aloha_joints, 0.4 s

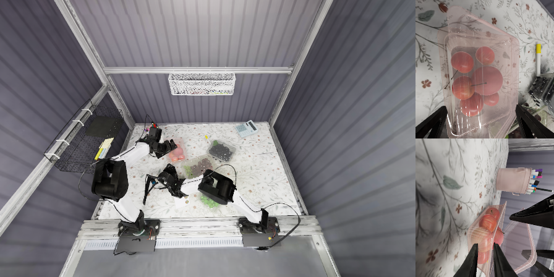R joints 68 137 86 24 45 -72, 326 194 55, 88 32 -34, 31 14 94, 22. L joints -11 101 70 -30 13 -35, 417 192 105, 44 -31 -84, 26 -86 45, 90. Camera -129 -41 889, 63 -1 -78, -2 -100 0
[-0.190, 1.756, 1.226, -0.515, 0.232, -0.614, 0.97, 1.184, 2.399, 1.495, 0.424, 0.782, -1.249, 0.23]

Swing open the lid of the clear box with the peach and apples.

[-0.226, 1.809, 1.272, -0.506, 0.203, -0.669, 0.98, 1.163, 2.378, 1.495, 0.407, 0.779, -1.246, 0.24]
